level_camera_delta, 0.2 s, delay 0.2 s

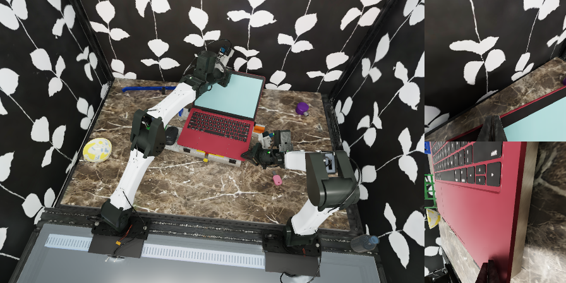R 144 853 478, -74 57 35, 56 82 -16, 0. L 83 677 789, 61 34 71, 76 -1 -65, 0. Camera 909, 1 84 54, 100 -2 0

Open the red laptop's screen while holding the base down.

R500500500 L498524509498500504500
